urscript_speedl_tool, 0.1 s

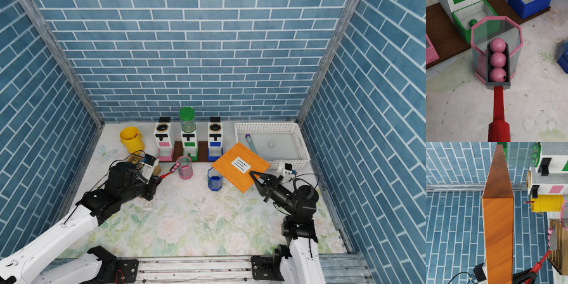R 138 623 371, -72 -1 70, 0 100 2, 6. L -209 697 392, 43 62 66, 86 -5 -52, 14. Camera 867, 0 77 64, 100 0 0

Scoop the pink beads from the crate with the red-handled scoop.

speedl(in_tool([0.000, 0.000, 0.000, 0.00, 0.00, 0.00]), a=5) # right
rq_move(255) # right
speedl(in_tool([0.018, 0.023, 0.018, -0.02, -0.32, 0.03]), a=5) # left
rq_move(255) # left
